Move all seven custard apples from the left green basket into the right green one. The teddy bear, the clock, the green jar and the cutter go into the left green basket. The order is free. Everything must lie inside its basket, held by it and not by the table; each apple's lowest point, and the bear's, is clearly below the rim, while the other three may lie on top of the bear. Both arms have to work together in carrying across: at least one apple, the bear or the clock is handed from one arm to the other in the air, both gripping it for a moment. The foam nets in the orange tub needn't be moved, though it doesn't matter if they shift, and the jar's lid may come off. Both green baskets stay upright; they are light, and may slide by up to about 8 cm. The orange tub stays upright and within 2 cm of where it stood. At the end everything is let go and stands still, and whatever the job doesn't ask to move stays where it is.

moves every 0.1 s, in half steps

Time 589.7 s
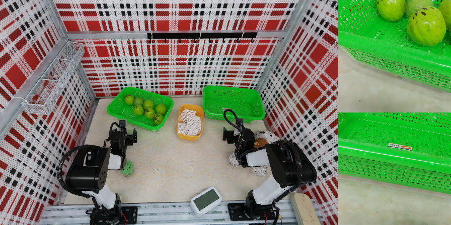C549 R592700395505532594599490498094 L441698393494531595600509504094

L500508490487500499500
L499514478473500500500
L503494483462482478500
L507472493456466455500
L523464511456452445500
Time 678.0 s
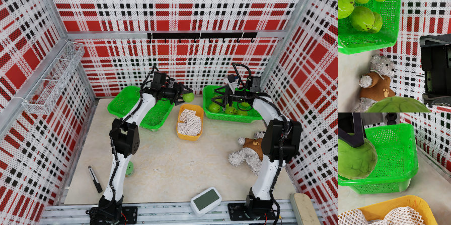C549 R557655417407521530534516593091 L530659419593531518531405504061

R407456466524464503500 L497476492500502493490
R428498485511480502500 L496472491503502493490
R467528499498494501500 L495472493504502495490
R493530507 L494472492504502495490
R507524510 L494474492504502495490
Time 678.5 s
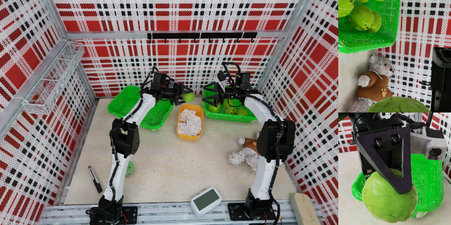C549 R544650414403517519520507598091 L530659419593531518530405505061

R510520510 L496474491504502495490
R509520509496504498500 L494474492504504495490
R510520507494504499500 L494474492504504495490
R510522507494504499500 L494474492504504495490
R510522507494504499500 L494474492504502495490
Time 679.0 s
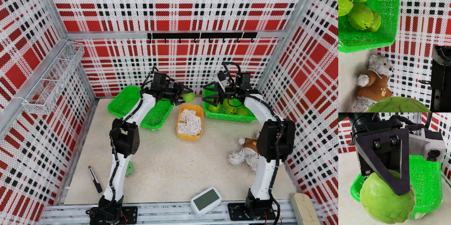C549 R544650414403517519521506598091 L530659419594531518530405505061

R509522506493504497500 L494474492504502495490
R509522506493504497500 L494474492505502497490
R509522506493504497500 L494474492505502497490
R509520506493504497500 L494474492505502497490
R509522506493504497500 L494476492505502497490
R509522506493504497500 L494476492505502497490
R509522506493504497500 L494476492505502497490
R509520506493504497500 L494474492505502497490
R509522506493504497500 L494476492505502497490
R509520506493504497500 L494476492505502497490
R509520506494504499500 L494476492505502497490
R509520506494504499500 L494476492505502497490
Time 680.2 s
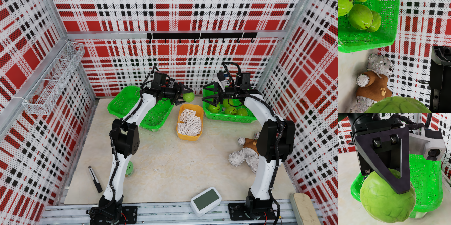C549 R544650414403517519521507598091 L530659419594531518530405506061

R509520506496504498500 L494476492505502497490
R509516506 L495476493505502497490
R510514507 L495480496
R510514507 L496488501
R509514506 L497496502
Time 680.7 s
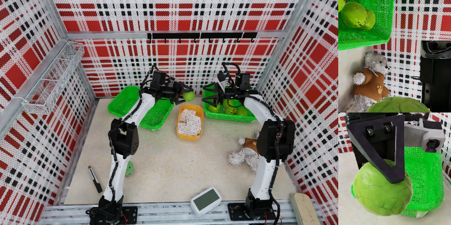C549 R544651414403517519521508598091 L530656418594529517529404503061

R510514507 L495500503
R510514507 L495500503
R495512511499506498500 L495500503
R483510514500508497500 L495500503
R447514511500510497500 L495500503
R415516504500510500500 L497500502
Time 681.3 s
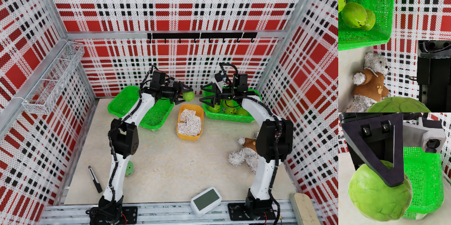C549 R539653414404517520522508597091 L529656418594529517528404503061

R401520506499506498500
R406512513502506499500
R435504522504506499500
R455512527502506499500
R479508525502506499500
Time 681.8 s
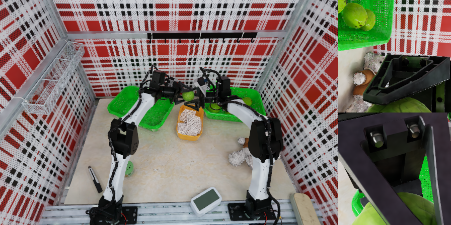C549 R522658413403519517519511598091 L529656418594529517528404503061

R492496520504508499500
R501488519507508500460
R503486515507506500460
R503488510506504501460
R499488506506502501460 L497502507
